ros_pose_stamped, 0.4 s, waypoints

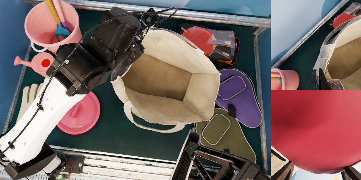R 129 -105 483, 54 76 -35, 14 33 93, 82. L 425 42 348, 73 -25 -64, -57 -73 -37, 6. Camera 150 7 803, 25 2 -97, 11 -99 1
right_pose: {position: {x: 0.1293, y: -0.1051, z: 0.4832}, orientation: {x: 0.222, y: 0.792, z: 0.534, w: 0.194}}
right_gripper: {position: 0.0821}
left_pose: {position: {x: 0.4252, y: 0.0419, z: 0.3484}, orientation: {x: -0.830, y: 0.363, z: -0.422, w: 0.036}}
left_gripper: {position: 0.0064}

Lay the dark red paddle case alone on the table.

right_pose: {position: {x: 0.1054, y: -0.0879, z: 0.4424}, orientation: {x: 0.211, y: 0.832, z: 0.501, w: 0.113}}
right_gripper: {position: 0.0422}
left_pose: {position: {x: 0.4359, y: 0.0600, z: 0.3225}, orientation: {x: -0.862, y: 0.326, z: -0.388, w: 0.003}}
left_gripper: {position: 0.0000}
